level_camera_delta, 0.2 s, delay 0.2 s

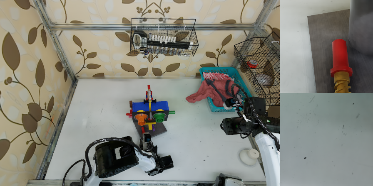R 386 680 354, -6 89 46, 99 0 12, 31. L 7 861 362, -23 34 91, 97 8 21, 28. Camera 893, -1 78 63, 100 2 0

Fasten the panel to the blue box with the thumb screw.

R500500500500500500501 L511489502501499491501
